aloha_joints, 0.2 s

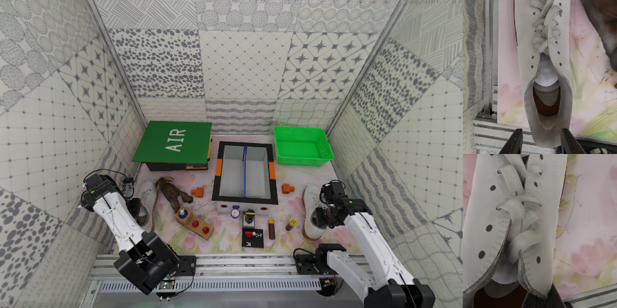R joints 0 50 39 -68 12 3, 150 -339 100, 19 -20 -96, -10 -98 19, 9. L joints 47 67 62 -73 5 40, 159 452 164, 20 8 -98, 11 -99 -6, 36. Camera -132 80 886, 63 -2 -77, -1 -100 2
[0.817, 1.163, 1.082, -1.275, 0.083, 0.703, 0.40, 0.004, 0.866, 0.680, -1.178, 0.205, 0.059, 0.10]

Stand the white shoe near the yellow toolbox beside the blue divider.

[0.838, 1.055, 0.875, -1.046, 0.034, 0.792, 0.39, 0.026, 0.880, 0.842, -1.278, 0.238, 0.084, 0.00]
